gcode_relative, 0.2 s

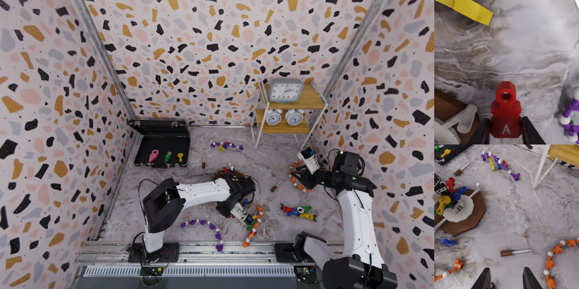R 258 -283 238, 61 45 -65, 59 -81 0, 29. L 158 -4 60, 2 -1 -100, -78 63 -2, 33. Camera -129 62 879, 64 -2 -77, 0 -100 2

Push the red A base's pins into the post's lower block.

T1 G91 G1 X0.0 Y0.0 Z0.0 A0.0 B0.0 C0.0 S29.8
T2 G91 G1 X0.0 Y-0.7 Z-1.9 A-0.2 B0.0 C0.0 S0.0
